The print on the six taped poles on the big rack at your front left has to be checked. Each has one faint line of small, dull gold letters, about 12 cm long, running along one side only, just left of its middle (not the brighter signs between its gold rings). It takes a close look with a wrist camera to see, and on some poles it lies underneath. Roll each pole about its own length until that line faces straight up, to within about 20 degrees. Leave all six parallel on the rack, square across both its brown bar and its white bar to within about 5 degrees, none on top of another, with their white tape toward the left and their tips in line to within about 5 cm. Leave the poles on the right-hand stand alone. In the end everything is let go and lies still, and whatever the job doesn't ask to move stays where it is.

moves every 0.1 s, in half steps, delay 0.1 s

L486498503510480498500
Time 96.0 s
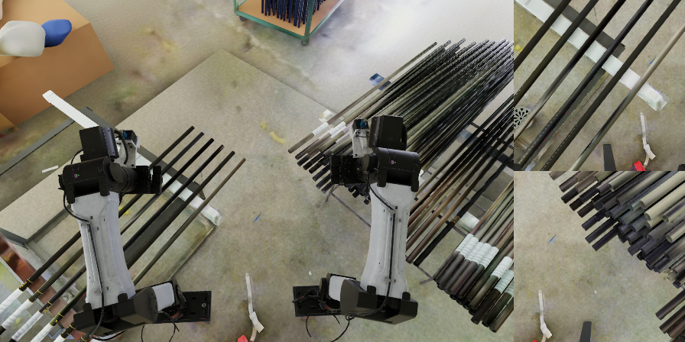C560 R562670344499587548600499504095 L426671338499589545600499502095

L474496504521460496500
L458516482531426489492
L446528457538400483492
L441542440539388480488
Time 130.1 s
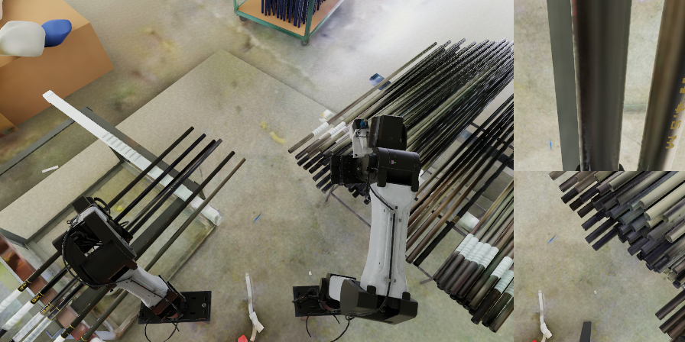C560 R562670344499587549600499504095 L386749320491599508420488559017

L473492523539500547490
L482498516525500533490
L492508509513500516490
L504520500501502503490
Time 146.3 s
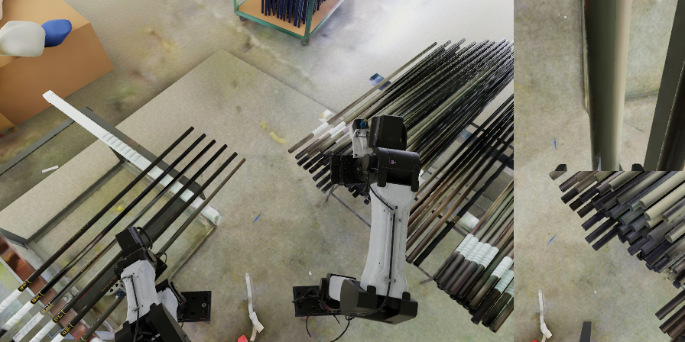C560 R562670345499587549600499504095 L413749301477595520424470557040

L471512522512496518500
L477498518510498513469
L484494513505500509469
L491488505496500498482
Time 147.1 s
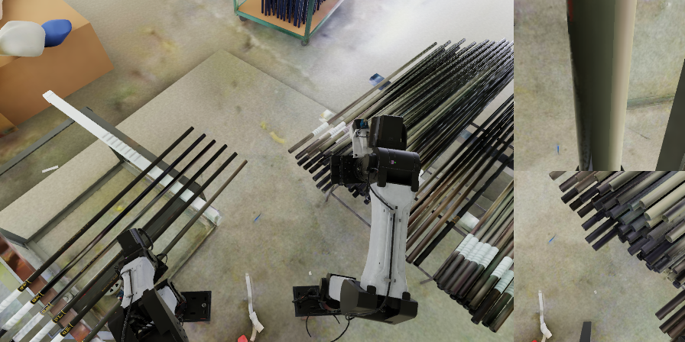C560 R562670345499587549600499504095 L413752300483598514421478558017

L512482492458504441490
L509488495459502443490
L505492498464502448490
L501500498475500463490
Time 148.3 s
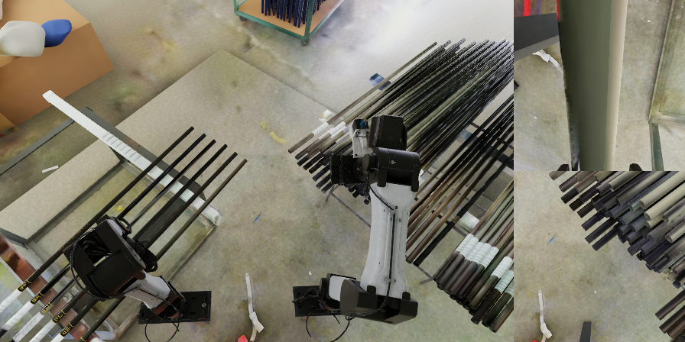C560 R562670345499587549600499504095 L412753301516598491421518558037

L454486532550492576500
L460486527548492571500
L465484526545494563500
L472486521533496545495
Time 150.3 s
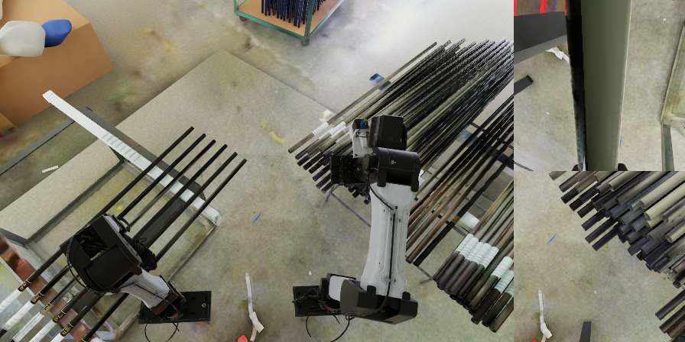C560 R562670345499587549600499504095 L413753301525596485423529557029

L463496521538498560500
L477496512532498548500
L485498504519498532500
L484498506509498519500
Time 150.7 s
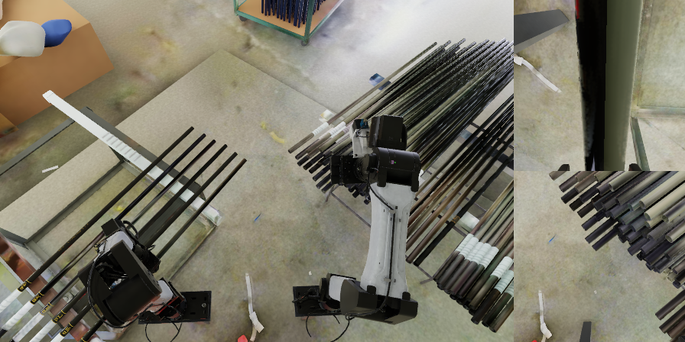C560 R562670345499587549600499504095 L413752300504600500420504559037

L482500507504498515500
L480498511503498512500
L480498511503498512500
L481498509502498510500
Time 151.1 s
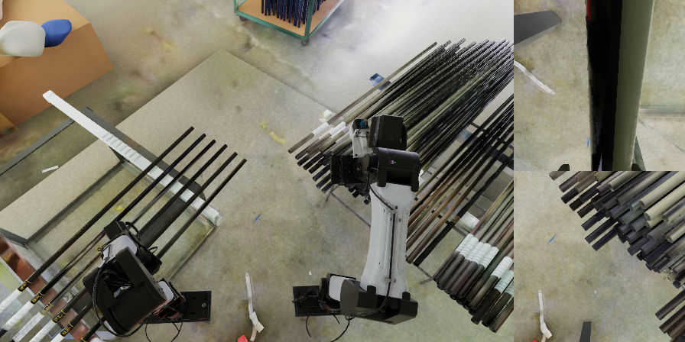C560 R562670345499587549600499504095 L413753300502600501419500559037

L481498509502498510500
L483498508503500508500
L489498506502500505500
L493498506
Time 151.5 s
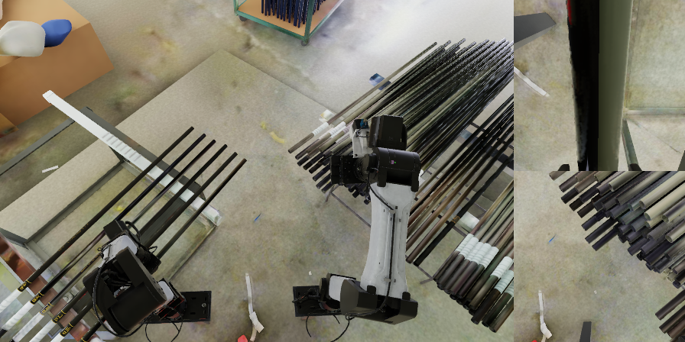C560 R562670345499587549600499504095 L412753301498600502419497559037

L497498503
hold
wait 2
L489496511510498513505
L479494519518496525505
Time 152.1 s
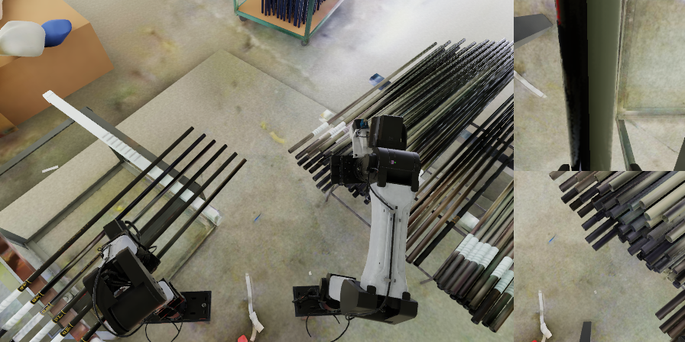C560 R562670345499587549600499504095 L411752301497600503419496559037

L482492516529496539500
L488494508534496547500
L500500500527498538492
L503504497518500525492
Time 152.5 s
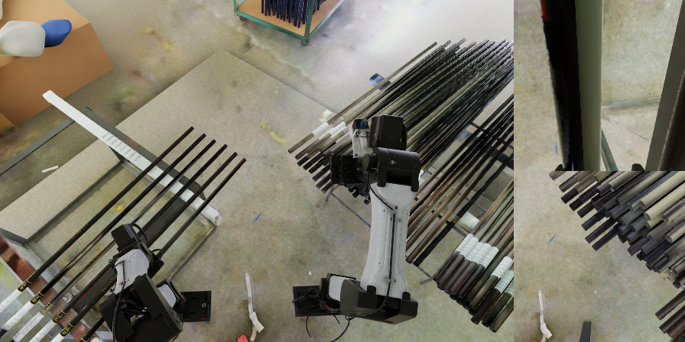C560 R562670345499587549600499504095 L410751302479596517423472557039

L509504489499500502471
L518504477484502482476
L523498473470502463487
L528494475461504449493
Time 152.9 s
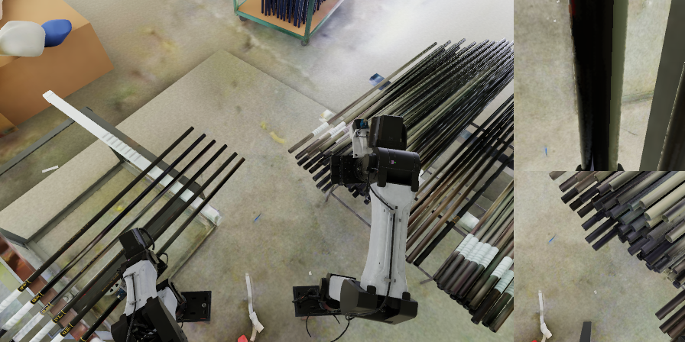C560 R562670345499587549600499504095 L411751302475595520424469556017

L528492475453506436493
L531492472450504429493
L530498471451504431490
L529500473455502437490
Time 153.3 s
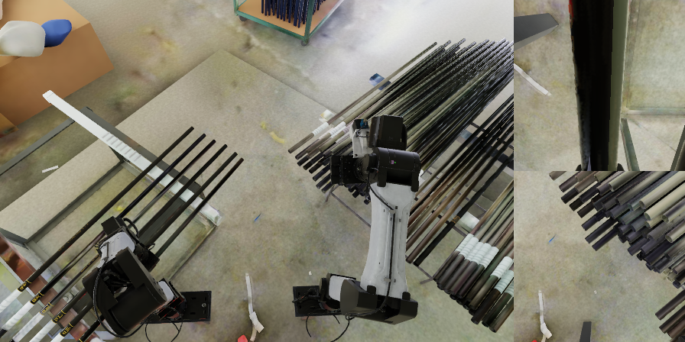C560 R562670345499587549600499504095 L411750301504600498419504558017

L524504475466502453490
L521506476474500465490
L515510480484500480490
L508516486491500492490
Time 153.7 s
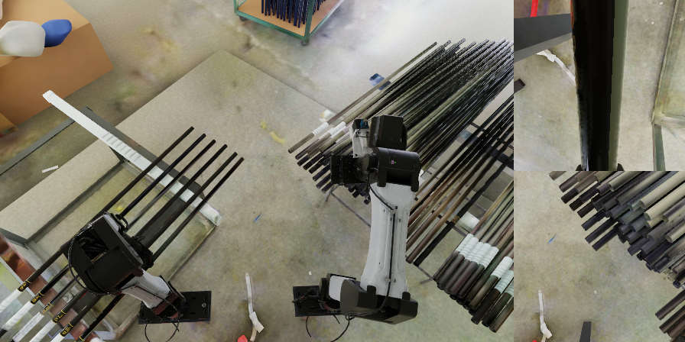C560 R562670345499587549600499504095 L411751302522596485422527557017

L500516496502500505523
L489516504511500515523
L483512510523498534517
L474500519533496549500
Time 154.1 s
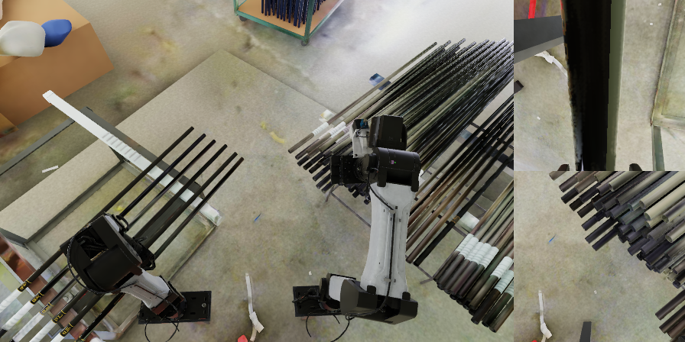C560 R562670345499587549600499504095 L410753302519597487421523557037

L477494518543494562500
L478492517548494566500
L485494511544494560500
L487494510540494554500
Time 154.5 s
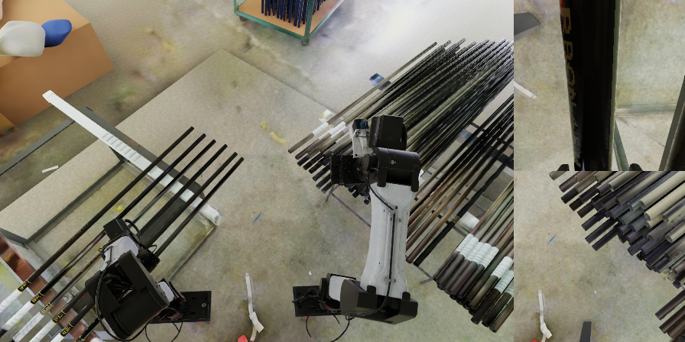C560 R562670345499587549600499504095 L410751303489599509420486558037

L493498506528498536495
L501504498517500522495
L509504489496502498473
L520504478482504481475
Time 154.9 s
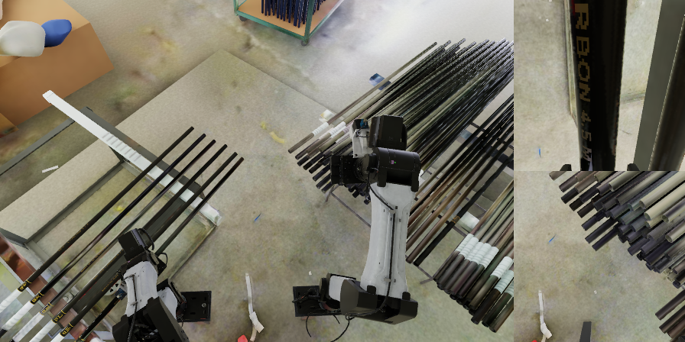C560 R562670345499587549600499504095 L410751303471593524425463555029

L527500472467504460486
L532496470458506445493
L535494469450506433493
L538492466445504424493
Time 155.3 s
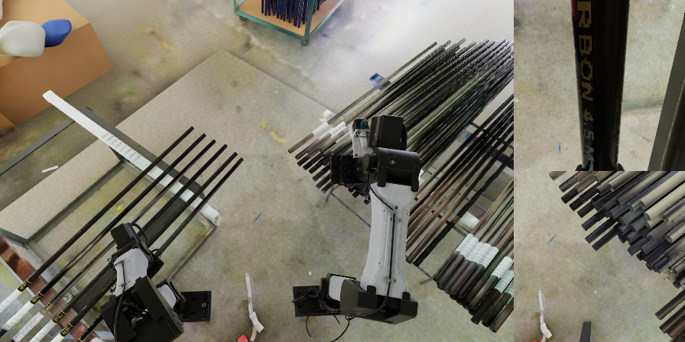C560 R562670345499587549600499504095 L411750302487599510420483558017

L536496466448504428490
L534500467450502433490
L528504471463502449490
L524506473471502461490
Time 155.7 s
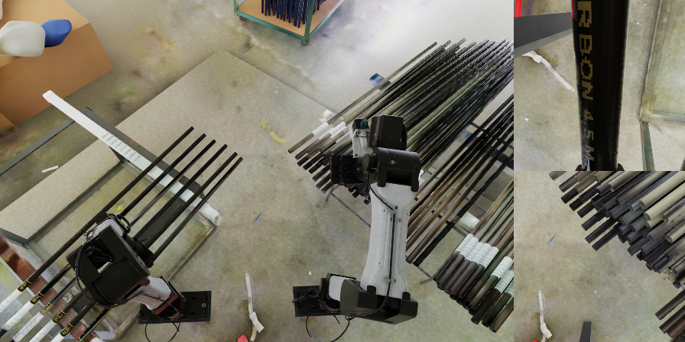C560 R562670345499587549600499504095 L411750302517598488421521557017

L517510477483502480490
L512516483489502489490
L506514485496500498522
L502512490502500505522
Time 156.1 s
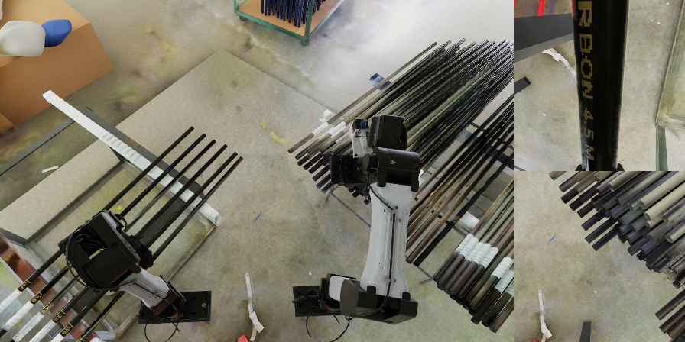C560 R562670345499587549600499504095 L411751302524596483422529556019

L501498492507502514517
L500480496513502521500
L507452488515502526500
L519436476511500524500
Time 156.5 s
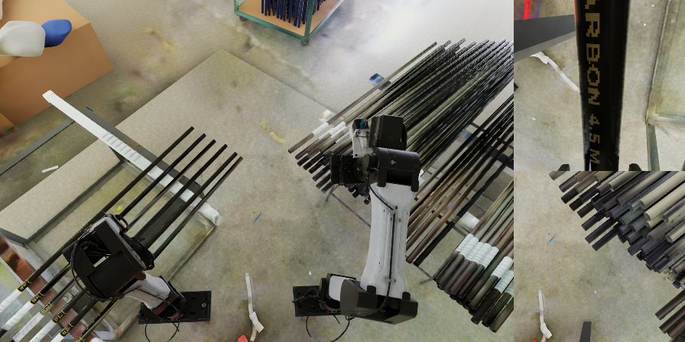C560 R562670345499587549600499504095 L410749302516598489421519558037

L520422469507502520500
L517416466500502515500
L469414465478502510518
L420410472461502509519
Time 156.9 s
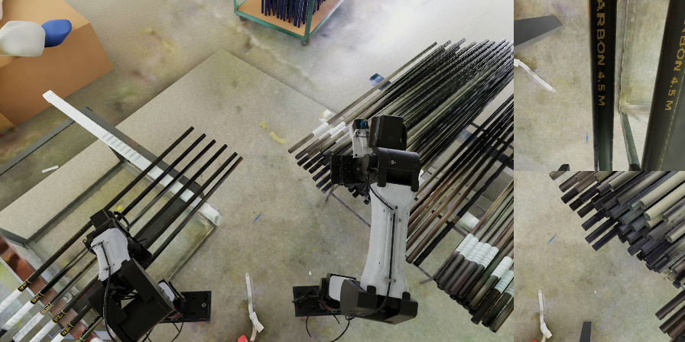C560 R562670345499587549600499504095 L410736301499600499420500560040

L384402485455502513527
L376404484454504515519
L381400488458504517527
L379400492461504516519
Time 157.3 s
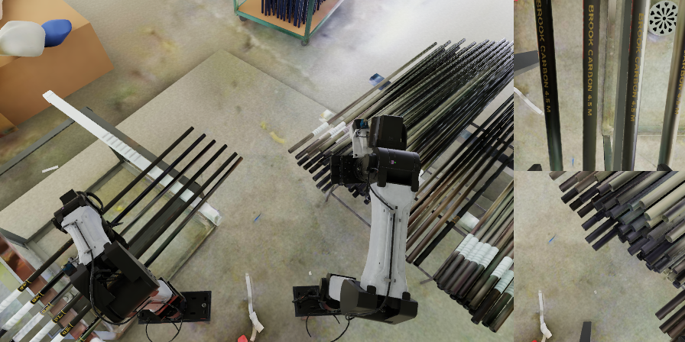C560 R562670345499587549600499504095 L390720304488598485419499559074

L405428498471502512516
L430454501482500507507
L472484490486502498500
L491498485487502494500
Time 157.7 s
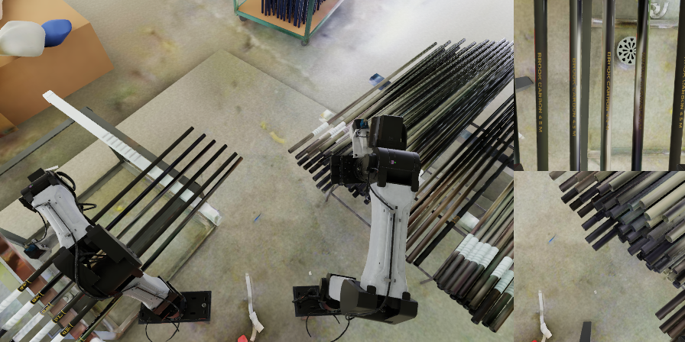C560 R562670345499587549600499504095 L373707309478595478419495559092

L501506483490502493500
L501506483490500493500
L499506487492500494500
L499506487492500494500
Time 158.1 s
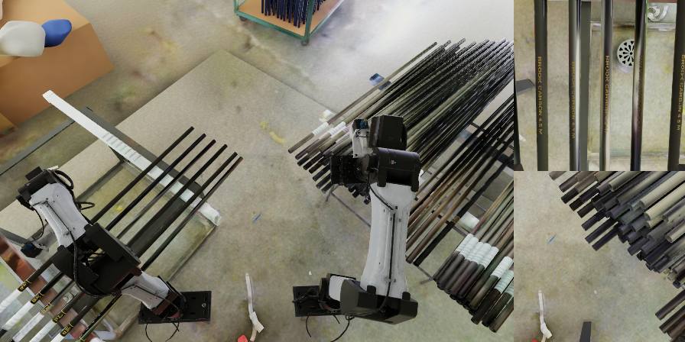C560 R562670345499587549600499504095 L373707308478595476419496559092

L498506490493500497500
L499502493
hold
hold
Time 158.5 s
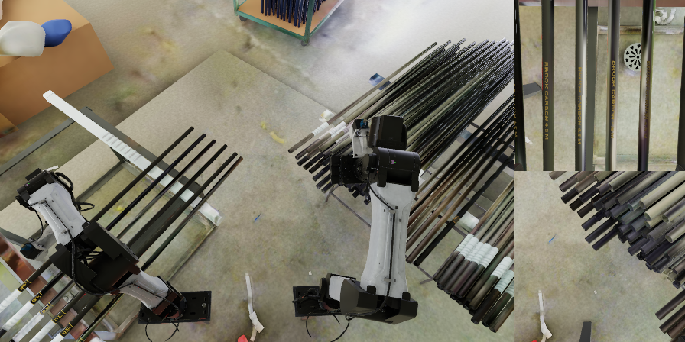C560 R562670345499587549600499504095 L373708307480594473419500559092

hold
hold
hold
hold
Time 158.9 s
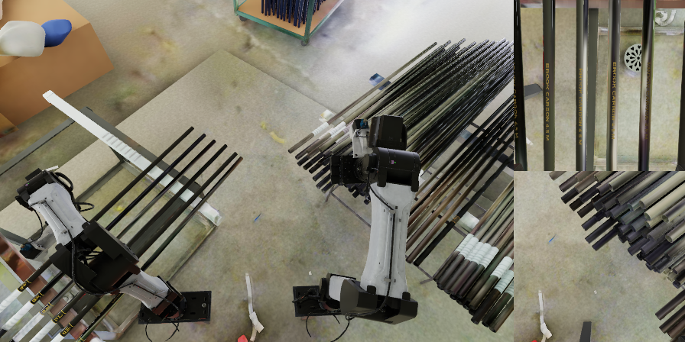C560 R562670345499587549600499504095 L373707306480594472419500559092

hold
hold
hold
hold
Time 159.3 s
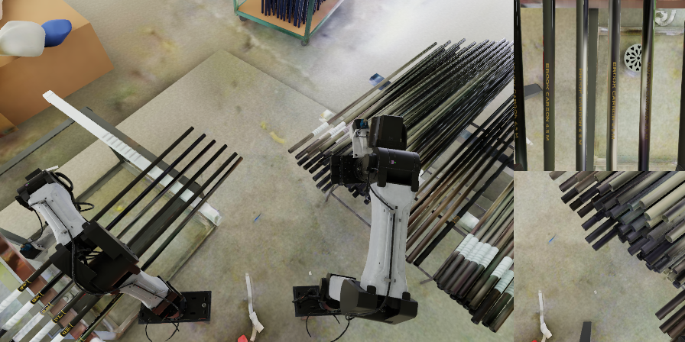C560 R562670345499587549600499504095 L373707306480594472419500559092

hold
hold
hold
hold
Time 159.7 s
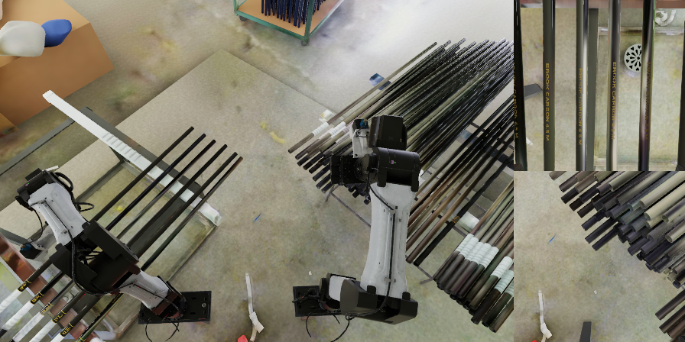C560 R562670345499587549600499504095 L373707306480594472419500559092

done
